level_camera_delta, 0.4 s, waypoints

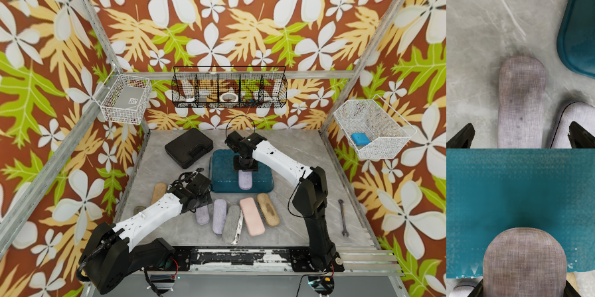R 96 725 472, 6 97 25, 100 -5 -2, 60. L -122 785 342, 1 92 39, 95 -13 29, 87. Camera 864, -1 77 64, 100 1 0

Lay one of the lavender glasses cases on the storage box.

R549498566506499506485 L497498504503496503501
